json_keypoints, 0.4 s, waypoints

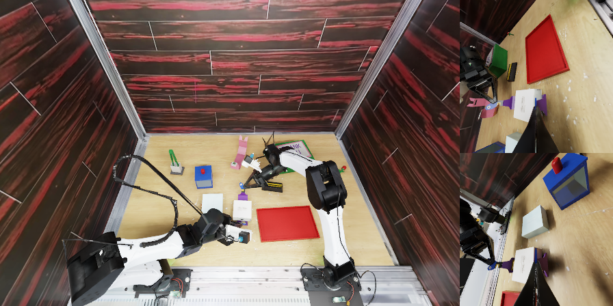R 344 -12 85, -33 84 -44, 76 -4 -65, 2. L 173 21 89, 40 -74 -54, -77 5 -64, 2. Camera -123 50 883, 64 1 -77, 0 -100 -1
{"right": {"points": [382.9, -112.1, 137.9, 335.2, -11.3, 92.4, 351.8, -12.1, 78.2]}, "left": {"points": [124.6, 109.7, 153.9, 164.4, 21.4, 82.3, 180.9, 20.3, 96.1]}}

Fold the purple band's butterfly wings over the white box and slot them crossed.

{"right": {"points": [343.9, -116.3, 140.1, 307.1, -15.0, 86.5, 325.0, -15.1, 77.6]}, "left": {"points": [166.8, 113.4, 170.4, 187.6, 22.4, 94.3, 205.9, 22.1, 102.3]}}
